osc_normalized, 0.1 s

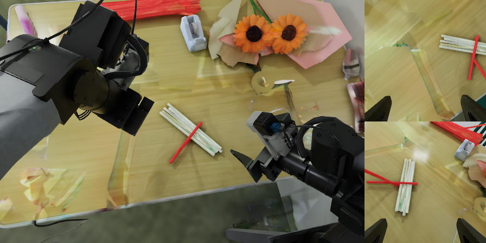R 252 -179 110, 68 44 -58, 63 -75 17, 92. L 345 76 153, 26 -21 -94, -65 -76 -1, 92. Camera 119 36 621, 34 -14 -93, -18 -98 9

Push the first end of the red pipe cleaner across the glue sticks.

[0.000, 0.000, 0.000, 0.000, 0.000, 0.000, -1.00, 0.000, 0.000, 0.000, 0.000, 0.000, 0.000, -0.99]
